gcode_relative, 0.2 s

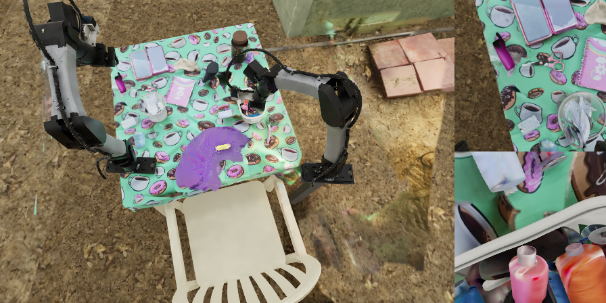R 262 -84 53, 3 26 -97, 99 -13 -1, 18. L 276 446 301, 45 -1 -89, 2 -100 2, 93. Camera -308 -5 997, 36 1 -93, 4 -100 0

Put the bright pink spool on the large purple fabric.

T1 G91 G1 X-1.9 Y-9.2 Z28.5 A-0.6 B0.5 C0.1 S5.7
